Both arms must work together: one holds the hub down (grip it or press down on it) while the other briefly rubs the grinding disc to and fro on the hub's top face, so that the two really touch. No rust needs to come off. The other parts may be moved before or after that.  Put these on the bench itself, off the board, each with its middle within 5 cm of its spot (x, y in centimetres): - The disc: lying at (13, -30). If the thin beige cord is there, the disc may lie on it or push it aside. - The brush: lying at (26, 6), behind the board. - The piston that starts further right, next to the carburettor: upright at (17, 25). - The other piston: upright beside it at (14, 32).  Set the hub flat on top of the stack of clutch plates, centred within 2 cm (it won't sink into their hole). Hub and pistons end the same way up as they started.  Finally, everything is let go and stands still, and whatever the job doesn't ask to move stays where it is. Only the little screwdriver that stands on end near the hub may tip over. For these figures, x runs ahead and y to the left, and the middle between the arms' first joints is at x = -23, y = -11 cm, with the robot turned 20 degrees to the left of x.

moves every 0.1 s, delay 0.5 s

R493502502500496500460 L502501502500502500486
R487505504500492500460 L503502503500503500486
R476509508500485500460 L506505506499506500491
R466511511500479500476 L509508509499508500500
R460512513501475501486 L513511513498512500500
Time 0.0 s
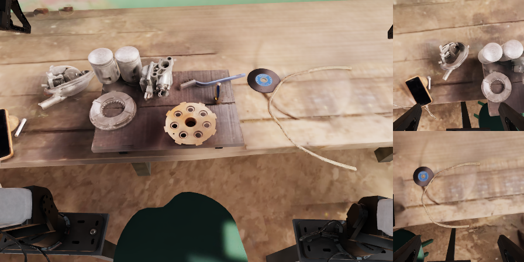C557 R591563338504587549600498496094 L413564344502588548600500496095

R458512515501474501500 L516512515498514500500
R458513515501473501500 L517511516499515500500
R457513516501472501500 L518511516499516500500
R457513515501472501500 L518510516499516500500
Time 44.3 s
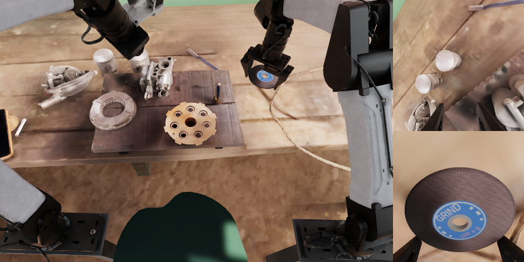C557 R547638382497600495583500445093 L461596368501584554567540438041

R496481508 L508481477521513516500
R497476505 L507482476521512515500
R499475498497500499490 L507483475520512515500
R502479492495500499490 L506483475520512515500
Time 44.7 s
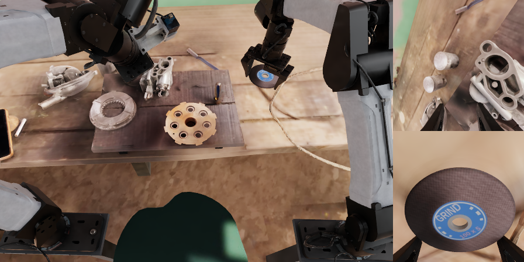C557 R548637382497600495583500445093 L464597357500575566547558434041

R502485492496500499490 L507483475520512515500
R502498492496500499490 L507485475520511514500
R502507492496500499490 L507486475520511514500
R501508495497500499490 L509488472520510509500
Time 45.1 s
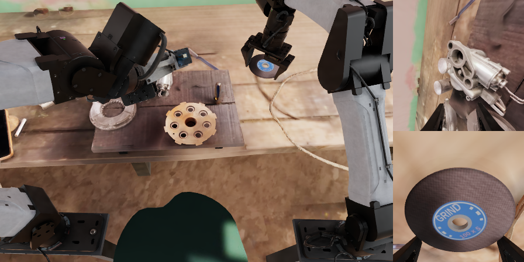C557 R547631387496600498583502445093 L468596348502565576527572437041

R500505498 L511489469519510504500
L511489472517508500500
L512490473515507497500
L513491472515507495500
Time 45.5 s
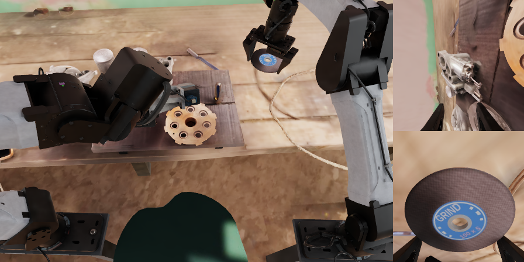C557 R547626385497600496583501445093 L473597336509552585500585447041

L514494470514507494500
L508491481511503493500
L507491486510501492500
L506493489509501492500
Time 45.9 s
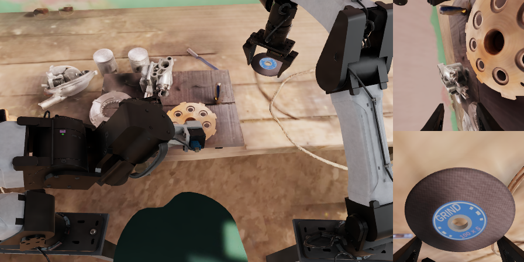C557 R547627384497600494583499445093 L478599325521541589487591460041

L506498487509502494500
L506498487508502495500
L505494491507500494500
L503494495506498494500
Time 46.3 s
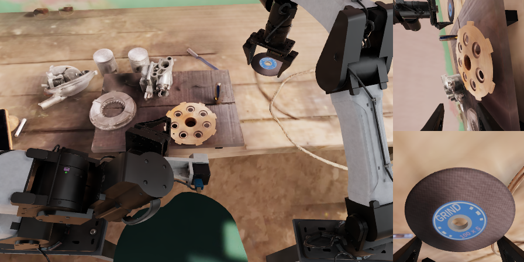C557 R547627385497600495583500445093 L483600316532533589486594470041

L501496498506497494500
L500498498505497495500
L499499498505497495500
L500495498504497495500
